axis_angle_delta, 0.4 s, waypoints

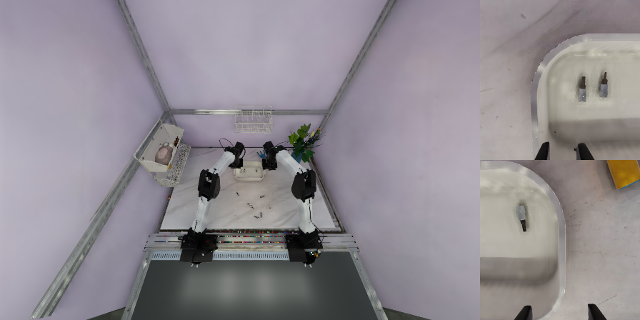R 449 -129 113, 18 8 -98, -1 -100 -9, 41. L 475 91 101, 28 -7 -96, -3 -100 6, 21. Camera -127 70 919, 63 0 -77, 0 -100 0

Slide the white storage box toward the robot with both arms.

right position: 0.0 0.0 -0.2; rotation: -0.36 0.93 0.12 0.4; gripper: 4.2
left position: -1.0 1.7 1.1; rotation: -0.58 0.81 -0.11 4.2; gripper: 2.2
